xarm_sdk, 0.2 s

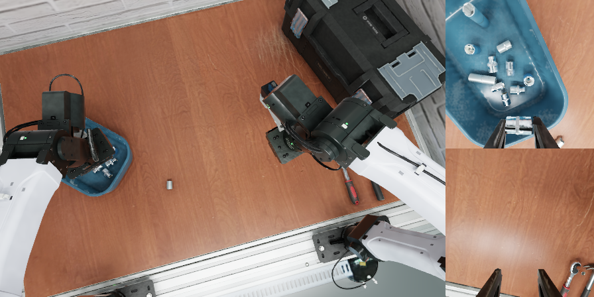R 265 -167 165, 23 6 -97, 26 -97 1, 40. L 347 249 108, 18 8 -98, 30 -95 -2, 25. Camera 153 -1 768, 20 -6 -98, -25 -97 0
right.set_servo_cartesian([265.4, -166.9, 164.9, 179.6, -13.7, 15.3])
right.set_gripper_position(386)
left.set_servo_cartesian([347.3, 249.2, 108.4, -178.9, -11.0, 17.4])
left.set_gripper_position(240)

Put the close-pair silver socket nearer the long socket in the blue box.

right.set_servo_cartesian([265.5, -166.9, 164.9, 179.6, -13.7, 15.3])
right.set_gripper_position(397)
left.set_servo_cartesian([396.8, 320.4, 116.6, -180.7, -21.1, 36.7])
left.set_gripper_position(135)
